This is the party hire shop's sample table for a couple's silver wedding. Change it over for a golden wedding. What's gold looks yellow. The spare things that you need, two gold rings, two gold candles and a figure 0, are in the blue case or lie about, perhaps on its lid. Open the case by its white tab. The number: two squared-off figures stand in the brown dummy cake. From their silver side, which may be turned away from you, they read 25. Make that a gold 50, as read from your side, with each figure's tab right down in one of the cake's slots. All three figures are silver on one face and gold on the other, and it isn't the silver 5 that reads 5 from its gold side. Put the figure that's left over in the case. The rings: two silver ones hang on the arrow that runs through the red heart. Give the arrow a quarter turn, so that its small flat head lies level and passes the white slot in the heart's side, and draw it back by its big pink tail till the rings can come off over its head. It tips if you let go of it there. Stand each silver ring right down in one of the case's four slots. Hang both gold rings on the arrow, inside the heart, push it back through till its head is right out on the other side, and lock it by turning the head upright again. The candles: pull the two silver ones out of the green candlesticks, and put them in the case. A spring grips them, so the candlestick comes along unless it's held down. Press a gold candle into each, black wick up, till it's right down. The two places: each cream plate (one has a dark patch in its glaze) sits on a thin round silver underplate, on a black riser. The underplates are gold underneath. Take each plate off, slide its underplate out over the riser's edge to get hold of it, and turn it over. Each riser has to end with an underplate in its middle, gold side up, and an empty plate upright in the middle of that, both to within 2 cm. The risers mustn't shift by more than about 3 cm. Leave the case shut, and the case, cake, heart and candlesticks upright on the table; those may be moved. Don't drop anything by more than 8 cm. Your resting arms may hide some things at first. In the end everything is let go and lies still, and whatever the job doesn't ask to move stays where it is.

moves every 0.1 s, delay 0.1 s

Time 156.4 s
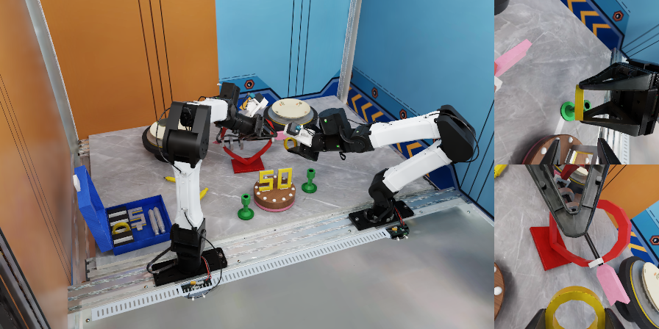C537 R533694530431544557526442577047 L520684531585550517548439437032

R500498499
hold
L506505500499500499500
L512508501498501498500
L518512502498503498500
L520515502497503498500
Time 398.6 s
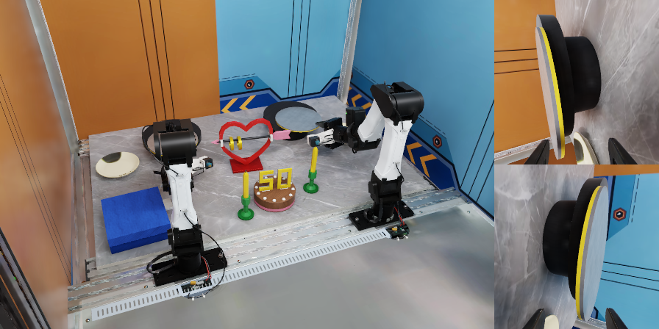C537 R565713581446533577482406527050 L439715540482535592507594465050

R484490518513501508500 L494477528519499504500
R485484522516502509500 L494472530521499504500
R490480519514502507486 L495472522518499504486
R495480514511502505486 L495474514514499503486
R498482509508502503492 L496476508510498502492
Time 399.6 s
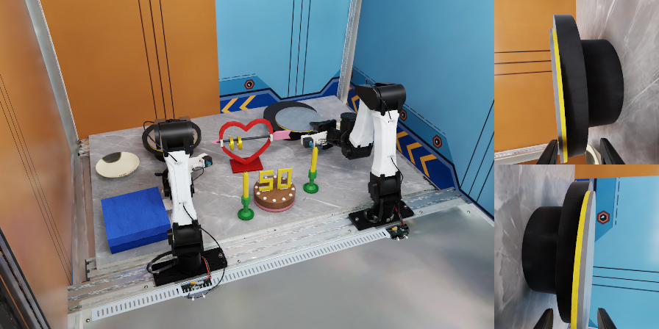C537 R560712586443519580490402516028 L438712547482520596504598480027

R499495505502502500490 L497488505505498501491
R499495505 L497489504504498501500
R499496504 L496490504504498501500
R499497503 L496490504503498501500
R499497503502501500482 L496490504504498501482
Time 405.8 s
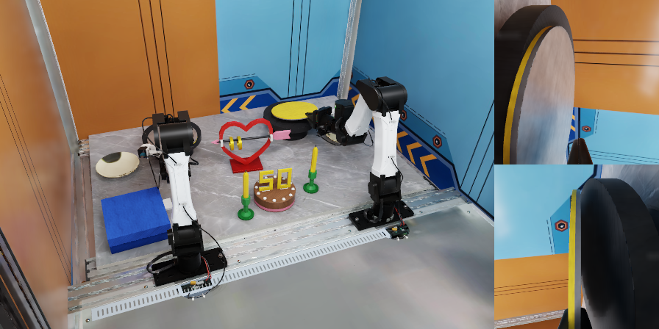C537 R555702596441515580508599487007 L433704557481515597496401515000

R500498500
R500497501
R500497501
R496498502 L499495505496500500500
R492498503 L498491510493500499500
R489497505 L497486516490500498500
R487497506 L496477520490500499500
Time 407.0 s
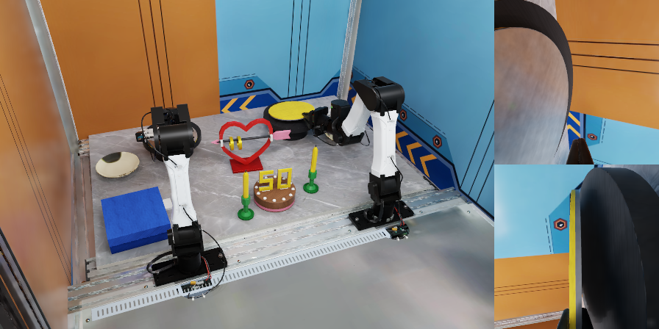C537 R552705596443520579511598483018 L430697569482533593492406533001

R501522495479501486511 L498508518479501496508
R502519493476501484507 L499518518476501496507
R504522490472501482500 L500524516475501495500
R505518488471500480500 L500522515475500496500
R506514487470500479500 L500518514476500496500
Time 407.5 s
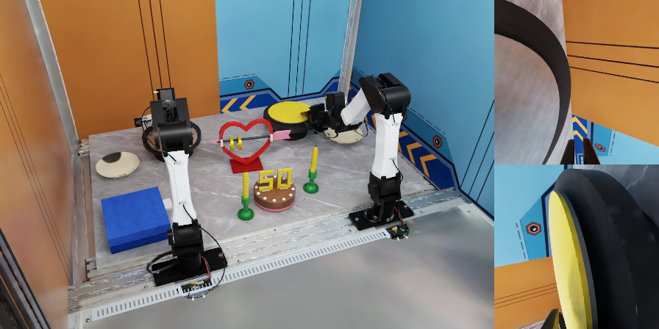C537 R551706598448543574525590464028 L428697580484552584489414550008

R508508485474500481500 L501515511477500496500
R510502483478500483500 L502515508478501496500
R513498479484499488500 L504515503480501497500
R515493478489499491500 L505514500482501497500
R518487473493499494500 L505514499484501498500
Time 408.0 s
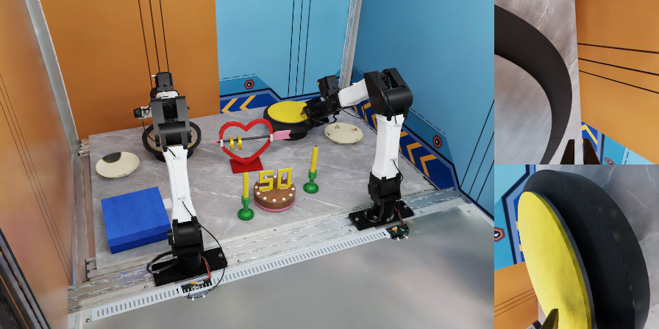C537 R552707595457566562539575447028 L426698588486566574486425565008

R521481471496500496500 L504512501486501498500
R536492471498507498500 L503515508488501498500
R551510471498515499500 L502518514489501499500
R564527473497523500500 L502522513490501499500
R566530479499527501500 L502524509491501499500
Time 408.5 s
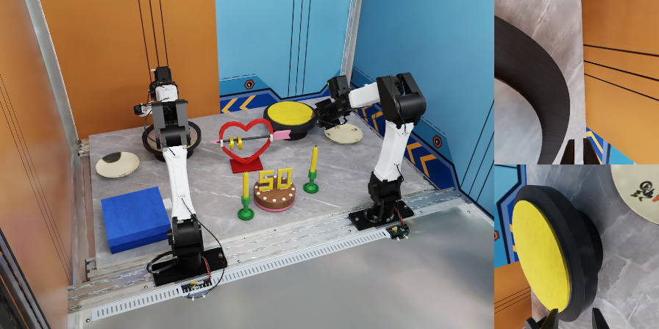C537 R566708584465569563536572441028 L424702596487572568485431570008

R564523484503528502500 L504522500492501499500
R563516488506529503500 L505516498494501500500
R555510492507527504500 L506509496495501500500
R548507495507524504500 L506506497496501500500
R535501499507518503500 L505506497496501500500
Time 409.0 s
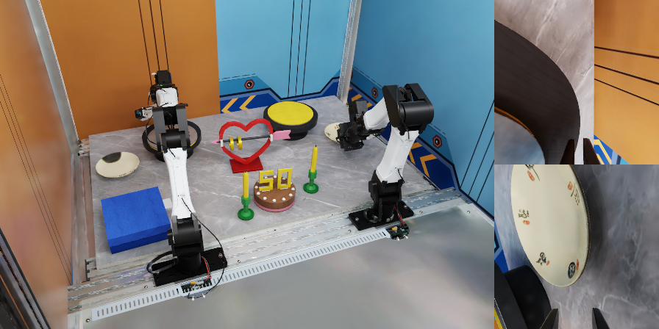C537 R591722575489569571514572432028 L424708597488575565484434574008

R526498500506513503500 L505505497497500500500
R515494502505509502500 L505503497
R509493502503506502500 L505502497
R505493501502504502500 L505502497
R504495500501503502500 L505502497
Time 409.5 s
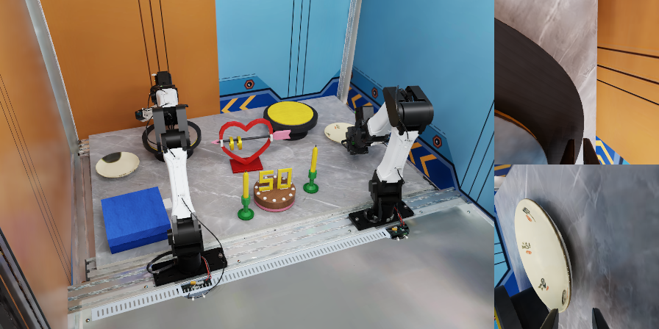C537 R595722576494566575509575435028 L424709597488576564484434574008

R504496499500503502500 L505502497
R504496499500503502500 L503502497
R504497498500503502500 L502502497
R504497498500503501500 L501501497
R504497498 L500500497
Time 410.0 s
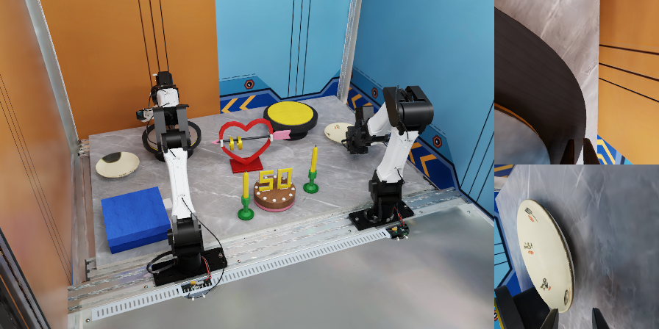C537 R595721576494565576508576435028 L425709597489576564485435575008

R504497498 L499500498
R504497498 L499500498
R503498498 L499500498
R503497498 L499500498
R503497498 L499500498
R504498498499502502500 L499500498
R504497498499502502500 L499500498
R503497498 L499500498
R502498498
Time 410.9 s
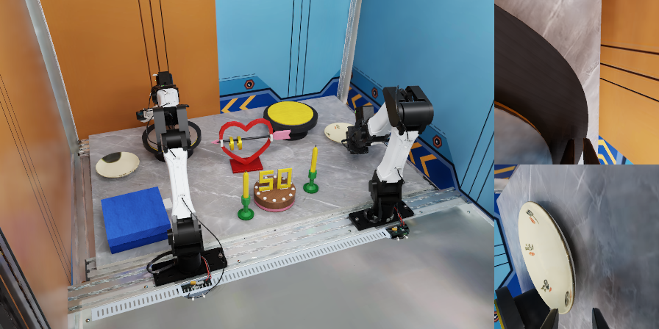C537 R595721576495565576508576435028 L425710596489577563484436575008

R502498498
R502497498
R502497498
R502498498
R502498498
R502498498
R502498498 L500498500
R502498498 L500498501
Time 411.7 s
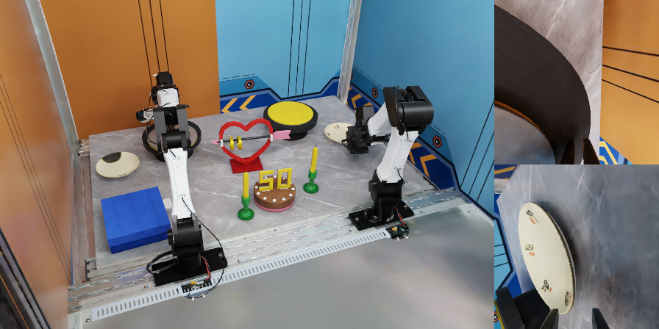C537 R596721576495565576508576435028 L425710596488577563484436576008

R501498498 L500498501
R500499498 L500497501
R499500498 L500497501
L500497501
L500497502
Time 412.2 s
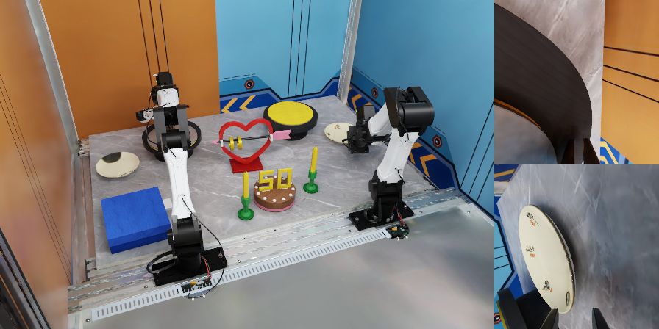C537 R596721576495566575506575435028 L425710596488577562484437576008

L500497501
L500497502
R500498501 L500497502
R499501508500501501500 L501498500
R499504514 L502500499502501500500
R498506519 L503500495
R498508519 L504500491
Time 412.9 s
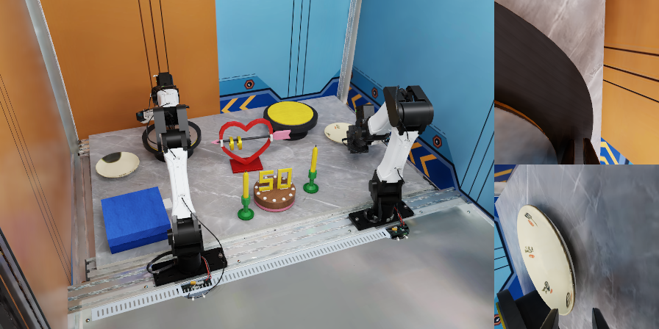C537 R596723578495567574505574433028 L425710596488576564485435574008

R499505517 L505502485498501499500
R499503516 L506503480495501498500
R499501514 L507506476491501498500
R499501512 L507508473489501497500
R499501510 L509510466486501497500
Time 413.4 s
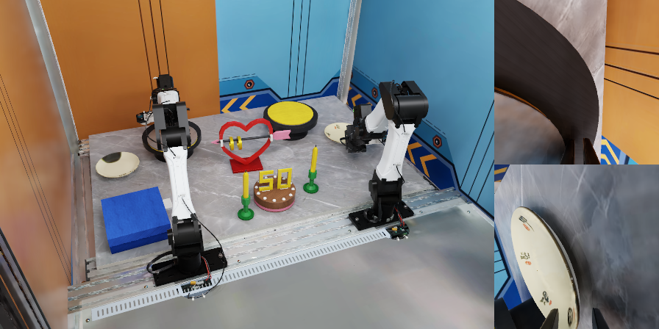C537 R595724582495567574505574433028 L426710592488577563485436575008

R500501508 L510512460484501496500
R500501507 L511514454482501496500
R500500506 L512516452481501496500
R500500506 L510517460483501496500
R500501506 L508517468485501496500
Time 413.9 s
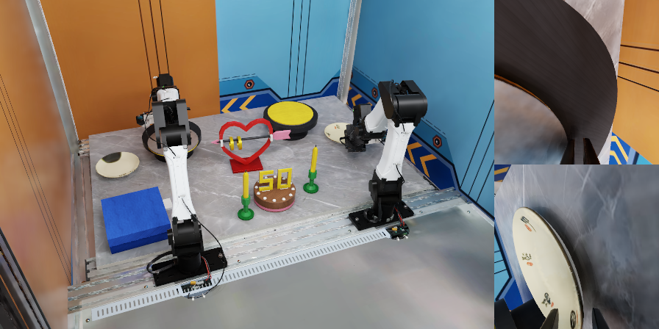C537 R595724582495567574505575434028 L428709585489582557483442580008

R500501505 L505507481490501497500
R500502505 L504495488493501498500
R500502505 L502484496496501499500
R500502505 L500475505500501500500
R500501505 L502476497506501501509
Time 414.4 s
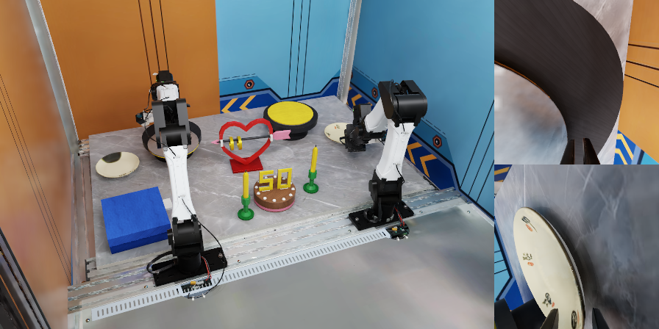C537 R595724582495567574505575434028 L428704584490583555483444581008

R500501505 L505482481508501501509
R500501504 L511487455510501502516
R500500504 L512467449520501504511
R500500503 L513458443525501505517
R500501503 L512460447527501505512
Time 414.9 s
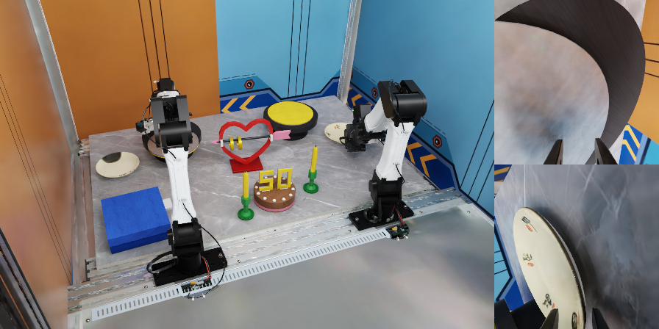C537 R595724583495566575505575434028 L433705559489579560484439578036

R500501503 L511462454529501506517
R500501503 L511464455530501506511
R500501503 L510475462532501506512
R500501503 L508484469534500507506
R500500502 L505492480535500507507
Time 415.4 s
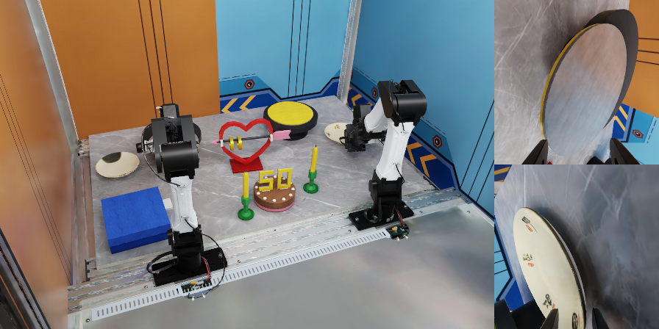C537 R595725583495566575505575434028 L437704537486563577487422561055

R500499502 L504493487536500507500
L500486503535500507500
L497479517535500507500
L495478526533500506500
L496481523531500506500
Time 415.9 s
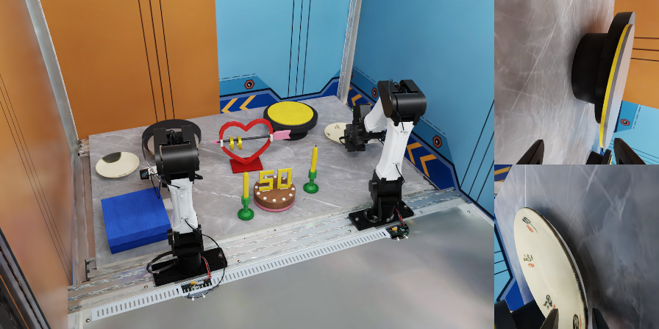C537 R595724584495566575505575434028 L438717533482541590491409540059

L498474517526501505500
L499465512522501504500
L499461509519501503500
L500468506514501503500
L501478503510501502500
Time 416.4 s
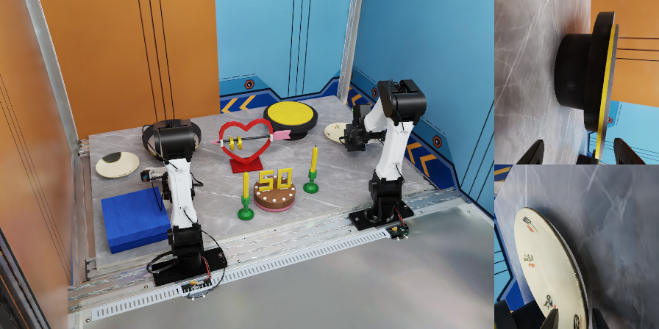C537 R595724584495566575505575434028 L437714537481526595494403525059

L502484502507501501500
L501486501506501501500
L501488501506501501500
L501488500505501501500
L501488500505501501500
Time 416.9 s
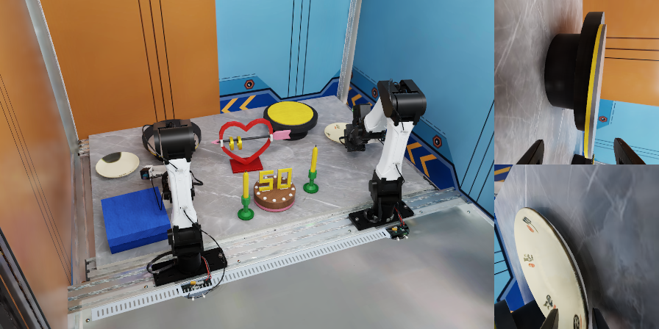C537 R595724584495566575505575434028 L437712537481524595495403524059

L501490500505501501500
L501490500505501501500
L501490500505501501500
L502491500504501500500
L502492500504501500500
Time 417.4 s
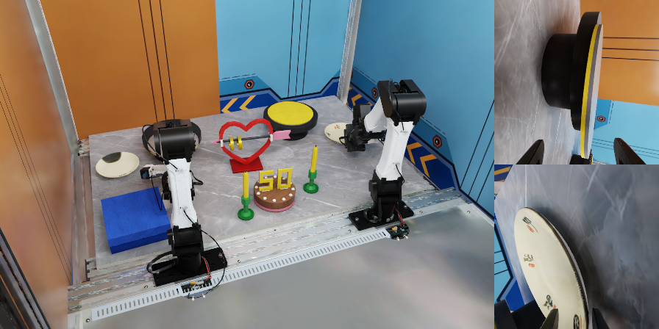C537 R595724584495566575505575434028 L437712537481523596495403522059

L502493500503501500500
L501493500503501500500
L501494499
L501494500
L502494500
L503494500
L502494500
L502494500
L502494500
L502494500
L502494500
L502494500
R500500500500500500472 L501494505504501501500
R500500500500500500472 L498495511504501501500
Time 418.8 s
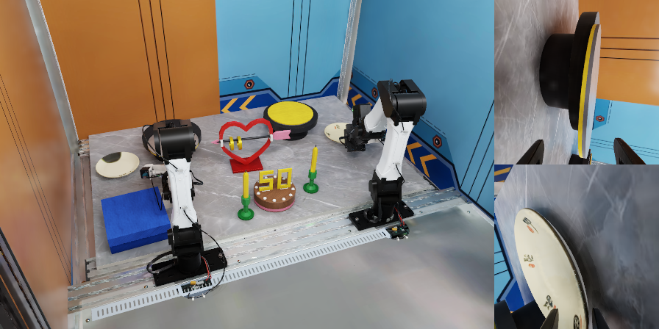C537 R595724584495566575505575434011 L437711537481522596495403522059

R500500500500500500490 L497496516505501501500
L496492521506501502500
L497490522508501502500
L497489522508501502500
R500487500 L498489515507501502491
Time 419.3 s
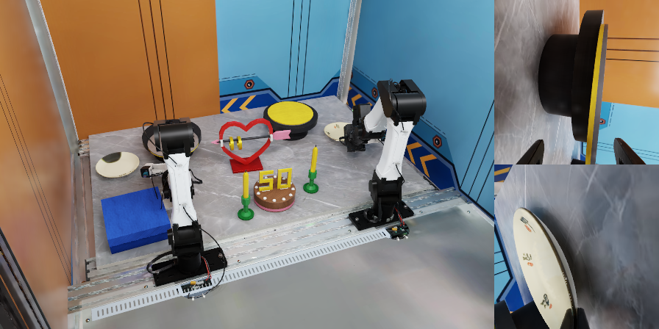C537 R595725584495566575505575434004 L436714543481521596495402521059

R500474499 L499488509506501502491
R495457500 L500487505505501502481
R491443502 L500489504504501502485
R483433507503500501497 L500490504504501501474
R475431507 L500490504504501501482
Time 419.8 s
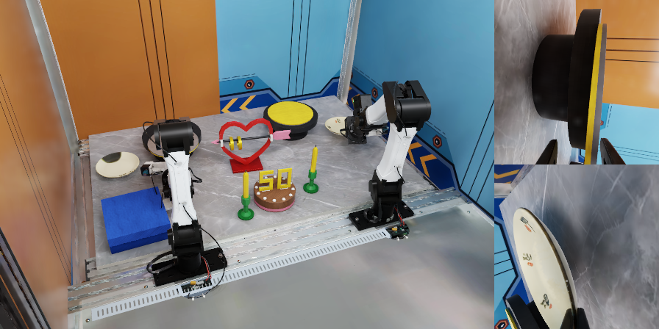C537 R593708586495566575505575434004 L436713545481519596496402518023

R467437505500498501497 L501490504504501501473
R464442503499498501497 L501495503502501501481
R455458504499495501497 L501489501499501500491
R448472507499493500497 L501488498495501500494
R442495511498489500497 L501469498496502504494
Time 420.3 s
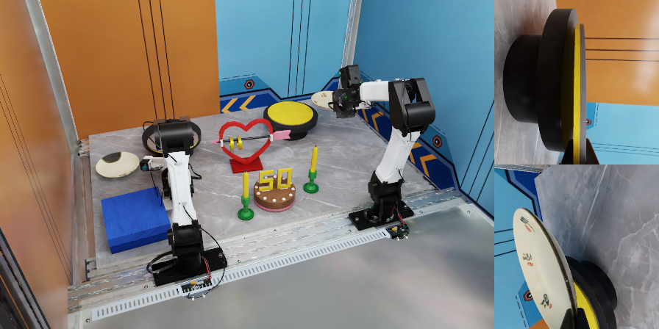C537 R576690590489565575510576436004 L435707546481512597497401512007

R440511513498486500497 L501453500499502509494
R440510515500481500497 L500436503501504523494
R437498518502477502497 L498425507502506536494
R450489517506480503497 L497431508499507552494
R464488513508485504497 L496441508495508564494
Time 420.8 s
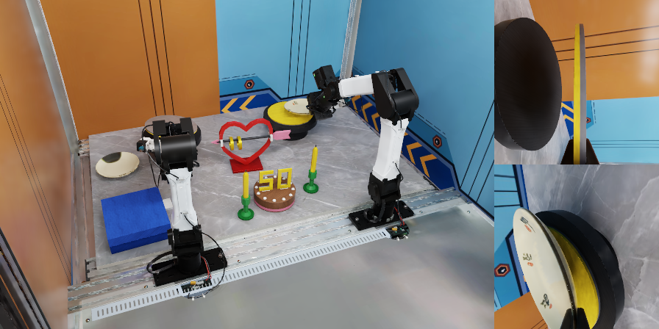C537 R555698595475572565526570433004 L435687547481509598523404514007

R481499506507491503497 L497460509491508573494
R487509505506494503497 L498469509490509579494
R490514503505495503497 L499473509490509583494
R491515502504496502497 L499473510491510584494
R491507503504496503497 L502475512493510585494
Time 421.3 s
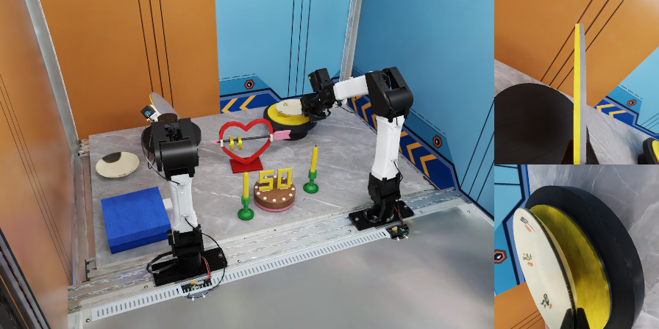C537 R552703596471569566528572437004 L433680550483511598589460520007

R492507502503496502497 L505478514493510586494
R493507499502497502497 L504484514493510586494
R494506498502497501497 L502484513494511586494
R494506497501497501497 L501488513495512586494
R494505497500497500497 L499492513496512586494
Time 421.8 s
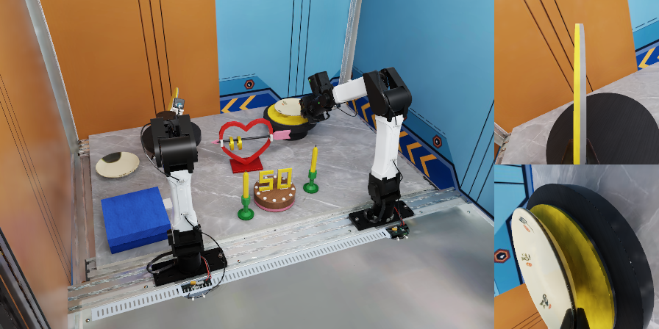C537 R551704597470567568527575439004 L434682554487513598584555504007

R495505497500497500497 L497502513497512582494
R495505496500497500497 L497507513498512578494
R495505496500497500497 L498510511500511562494
R495505496500497500497 L499511509502510547494
R495505496500497500497 L500508506505508530494
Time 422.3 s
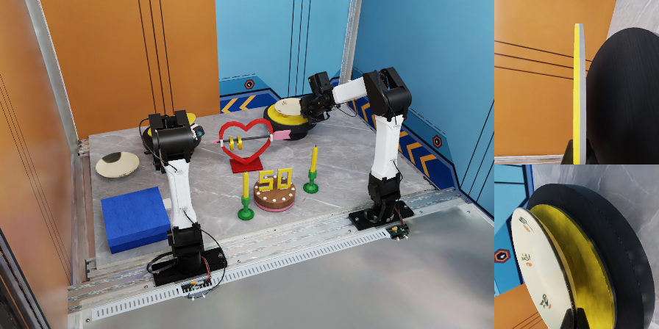C537 R551704597470567568527575439004 L434697558490520597517597482007

R495505496500497500497 L500508504506506519494
R495504496500497500497 L500501502507504511494
R495504496499497500497 L501499502506503506494
R496503497 L501498500504503504494
R497503497 L501498500503503502494
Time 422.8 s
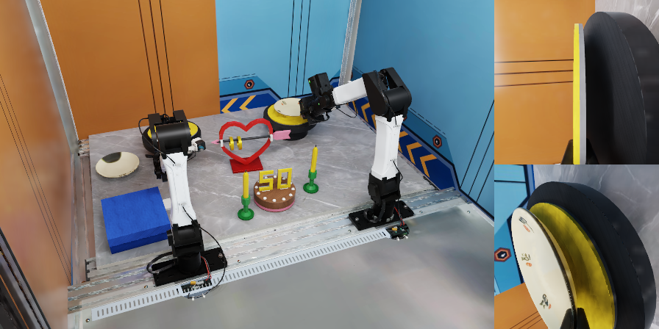C537 R551704597470566569527575440004 L434702559491517598502599483007

R497503497 L501497499503502501494
R497503497 L501497499503502501494
R497503497 L501497499502502501494
R497503497 L501497499502502501494
R497503497 L501496499502502501494
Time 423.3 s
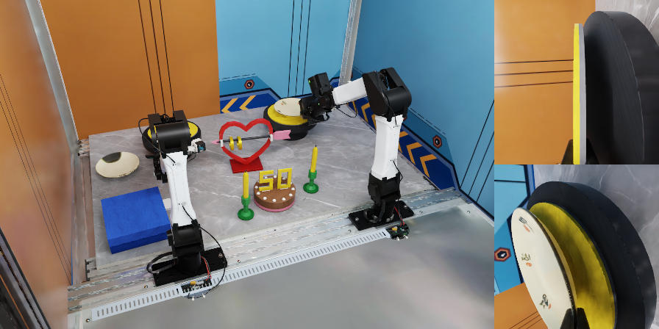C537 R551704597470566569527575440004 L434703559491516598502599484007

R498503497 L501496499502502501494
R499503497 L501496499502502501494
R499503497 L501496499502502500494
R500503498 L501496499502502500494
R500502498 L501496499502502500494
R500503498 L501497499
R500503498 L501497499
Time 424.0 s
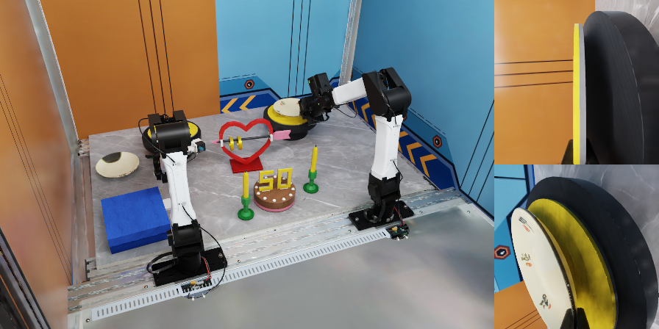C537 R550704597469566569528575441004 L434703559491516598501599484007

R500503498 L501497500
R500502498 L501496500
R500502498 L501496500
R500503498 L501496500
R500502498 L501496500
R500502498 L501496500
R500502498 L501496500
R500502498 L501496500
R500502498 L501496501
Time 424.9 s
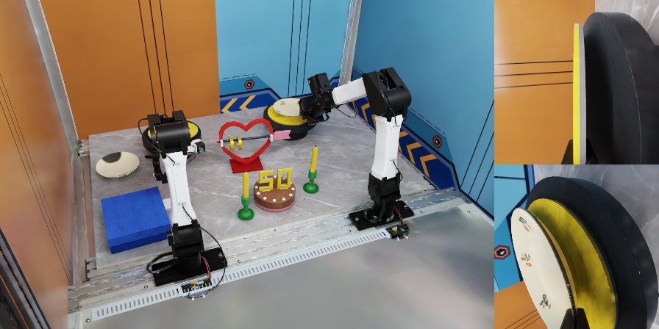C537 R550704597469566569528575441004 L435703558492516598501599484007

R500502498 L501496501
R500502498 L500496501
R500502498 L499496501
R501502498 L499496501
R501502498499500500515 L497496503
R501502498499500500515 L493496506
